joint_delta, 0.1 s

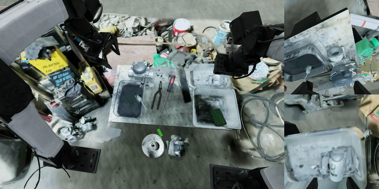R joints 12 105 77 -48 4 15, 385 -240 72, 25 -1 -97, -7 -100 -1, 40. L joints -9 113 100 -75 22 -78, 371 185 130, -2 -38 -93, 93 -35 12, 65. Camera 57 3 562, 38 11 -92, 12 -99 -7

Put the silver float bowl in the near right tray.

R490529524495501506499 L500500500500500500501
